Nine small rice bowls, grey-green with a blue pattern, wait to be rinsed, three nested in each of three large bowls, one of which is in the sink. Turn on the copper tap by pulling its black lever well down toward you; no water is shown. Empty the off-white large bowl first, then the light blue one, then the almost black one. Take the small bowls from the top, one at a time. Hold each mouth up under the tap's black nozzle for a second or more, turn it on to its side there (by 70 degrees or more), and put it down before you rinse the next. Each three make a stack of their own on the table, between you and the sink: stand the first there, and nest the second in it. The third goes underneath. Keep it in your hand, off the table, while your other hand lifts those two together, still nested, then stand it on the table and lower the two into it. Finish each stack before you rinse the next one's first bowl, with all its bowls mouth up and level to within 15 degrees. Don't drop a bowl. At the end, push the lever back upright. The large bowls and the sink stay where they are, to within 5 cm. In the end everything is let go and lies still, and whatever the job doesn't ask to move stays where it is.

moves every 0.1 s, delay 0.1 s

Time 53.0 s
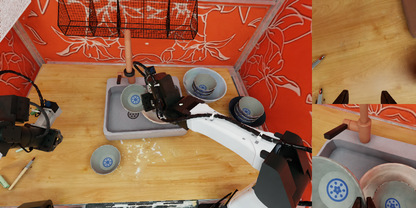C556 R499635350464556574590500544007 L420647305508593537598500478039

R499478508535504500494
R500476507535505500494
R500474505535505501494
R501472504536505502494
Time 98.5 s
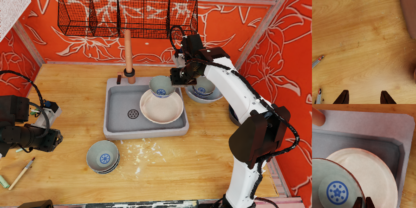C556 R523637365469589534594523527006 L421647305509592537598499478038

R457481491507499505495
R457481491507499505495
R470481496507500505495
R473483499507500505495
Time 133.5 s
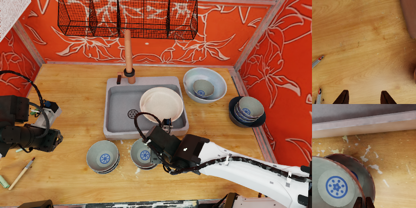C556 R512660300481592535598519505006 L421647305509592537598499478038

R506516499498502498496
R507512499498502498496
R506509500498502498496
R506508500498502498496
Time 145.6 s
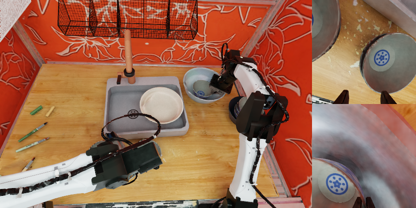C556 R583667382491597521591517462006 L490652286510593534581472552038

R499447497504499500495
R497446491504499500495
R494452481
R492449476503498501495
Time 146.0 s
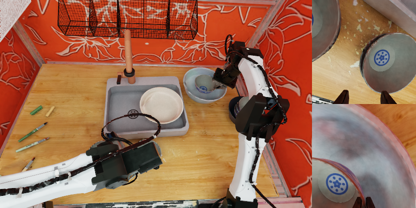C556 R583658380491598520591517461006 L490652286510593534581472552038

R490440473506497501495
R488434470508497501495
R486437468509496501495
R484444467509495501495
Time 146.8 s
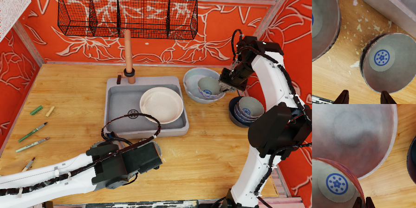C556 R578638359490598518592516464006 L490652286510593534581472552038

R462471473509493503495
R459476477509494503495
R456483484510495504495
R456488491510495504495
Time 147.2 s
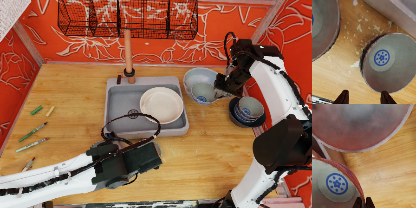C556 R567636349488598516594516471006 L490652286510593534581472552038

R456493497511496504495
R456495500511496504495
R455495503511496505495
R455493505512496505495
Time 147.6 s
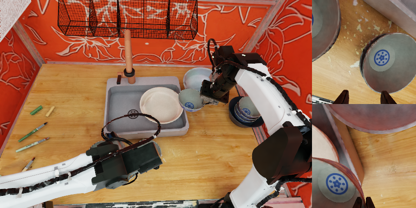C556 R554641344486598514596517477006 L490652286510593534581472552038

R455490507512496505495
R454488508512496506495
R453485511511496506495
R453486513510496506495
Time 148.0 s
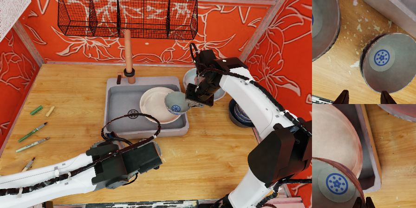C556 R540642343482597516597520484006 L490652286510593534581472552038

R452486516509495505495
R451485520509495506495
R451482522509494506495
R452479521508494506495
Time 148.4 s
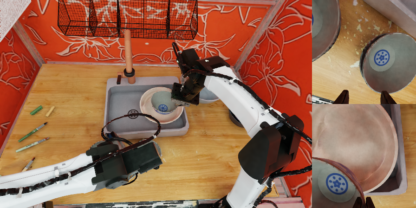C556 R526642345479597516597522490006 L490652286510593534581472552038

R453477521507494506495
R454478518506493506495
R454481515505493506495
R454483513504492506495
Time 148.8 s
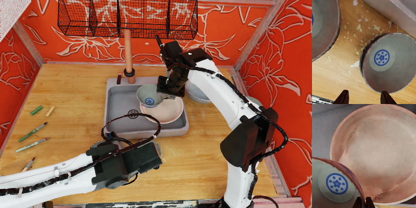C556 R512639351476595518597525498006 L490652286510593534581472552038

R458492510503492506495 L499513504
R463500507503493505495 L499525508
R476500503502495504495 L498526508
R484494503503497505495 L498530510
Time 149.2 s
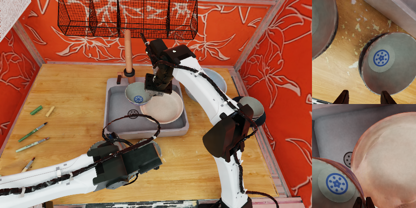C556 R502643353475596515597525503006 L490657286510594534581472552038

R489486504505498506495 L501526512
R490481504506498506495 L501526512
R490481504506498506495 L500521509
R491481504506498506495 L500518508
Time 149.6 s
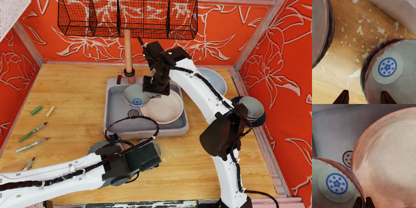C556 R502644353475596514597525503006 L491663289510594534581472552038

R491482504506499506495 L500516507
R492482504506499505495 L498517507
R494483503505499504495 L496518506
R497485501504499503495 L496514505
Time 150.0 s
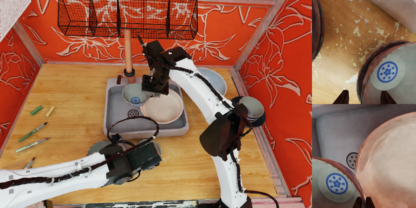C556 R500643354472595516596528505006 L492666290511593534581471552038

R499487500503499502495 L496514505
R500491500 L496514505
R500497501 L495516505
L494514504
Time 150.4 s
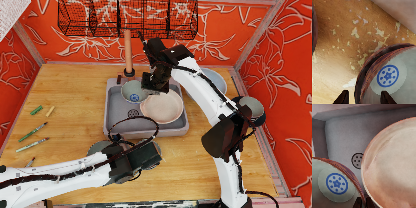C556 R499638354469593519595531506006 L492668291512593534580471552038

R500504500 L495510503
R501506499 L495508503
R501506499 L494507502
R501506499 L494508502
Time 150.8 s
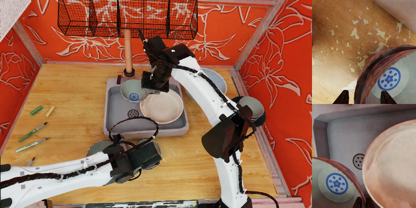C556 R499638354469593519595531507006 L492669292512593534580470552038

R501506499 L493508502
R501506499 L494507502
R501506500 L497504501
R501506499
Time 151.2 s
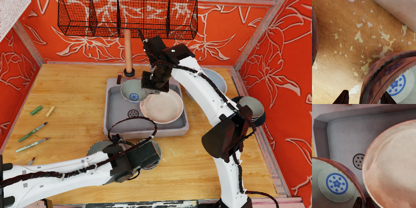C556 R499638354469593519595531507006 L491671292511593534581472552038

R501506499
R501505499
R501505499
R501505500
R501505500
R501504500
R501504500
R500504500
R500504500
R501504500
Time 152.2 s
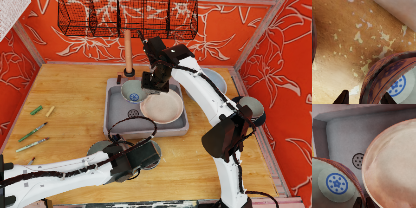C556 R499639354469593519595530507006 L491671292511593534581472552038

R500502500
hold
hold
hold
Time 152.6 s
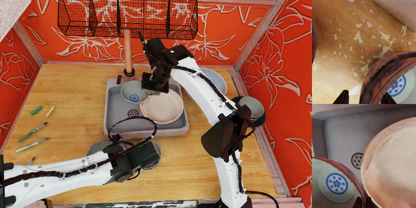C556 R499640354470594518595530506006 L491671292511593534581472552038

hold
R500498501
R500498501
R500498501
R500498501
R500498501
R500498501
R500498501
R500498501
R500498501
R500497500508501501495
R500497499516502502495
R500493498523502503495
R495475504532503506495
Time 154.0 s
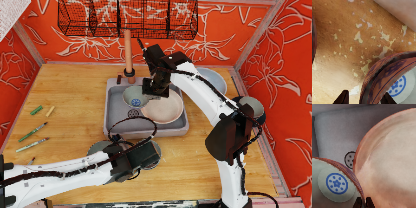C556 R502648349474595519597525507006 L491671292511593534581472552038

R490462514538503510495
R491461518539504510495
R493466519538504510495
R494471518537505509495
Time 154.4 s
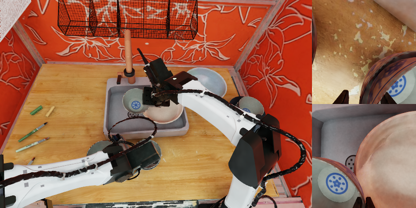C556 R501645348469585543595527515006 L491671292511593534581472552038

R495471516537505509495
R494467516538505509495
R494461516539504510495
R495458517540505511495
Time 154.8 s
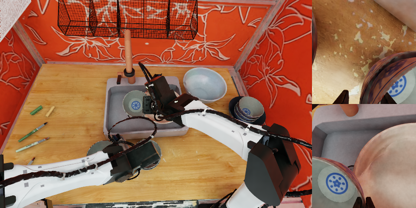C556 R501648347468571562595525521006 L491671292511593534581472552038

R497456516540505511495
R497455515540505512495
R498453513540505513495
R498451512541505513495
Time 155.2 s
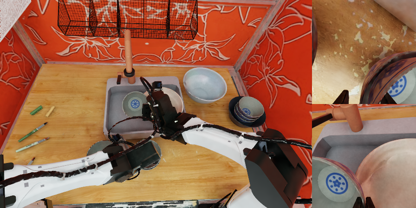C556 R500649348466552578594521527006 L491671292511593534581472552038

R499450511541506514495
R499452510541506514495
R501460508539506513495
R503465504538506513495
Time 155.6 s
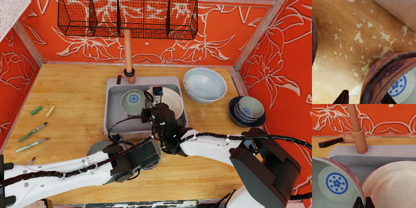C556 R499646350464525590593517533006 L491671292511593534581472552038

R505462502538505513495
R506458499538505514495
R508455497531504514495
R509455495523504514495
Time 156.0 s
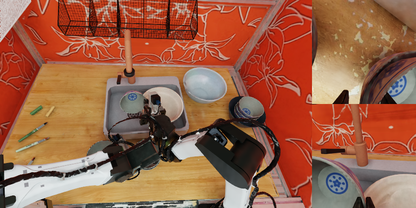C556 R497647352464502593593510536006 L491671292511593534581472552038

R510457493517503513495
R509464493513503511495
R516474487502502508495
R523480481492502506495
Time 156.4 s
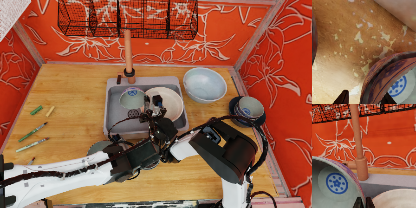C556 R498642352465493594593511535006 L491671292511593534581472552038

R529482477485502505495
R528479478482502506495
R528489479478502504495
R529505479474502501495
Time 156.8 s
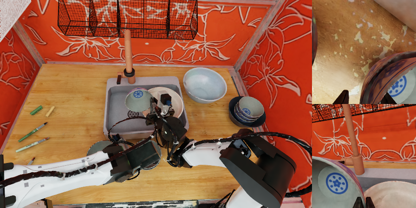C556 R506634345466506594593518533006 L491671292511593534581472552038

R530517478471501498495
R531521477469501497495
R531521476469501497495
R529514477470501498495
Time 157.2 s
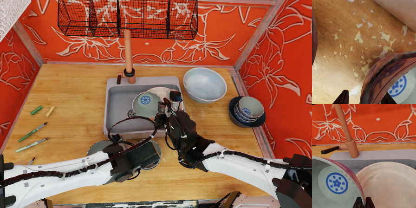C556 R515638338467533589594520527006 L491671292511593534581472552038

R527507477472501499495 L500500500500500500462
R527503477473501500495 L500500500500500500462
R527503475473502500495 L499500500500500501483
R527505474473501499495 L499500499500500501484
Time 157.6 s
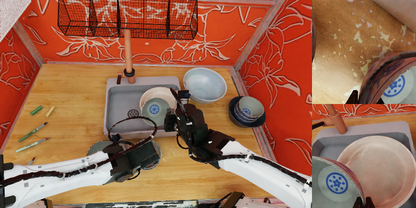C556 R523639333471557577595522520006 L491671292511593534581472552017

R527505473472501499495 L499500499500500501484
R528505473473501499495
R528506473473501499495 L498487500
R528508473473501499495 L498474500
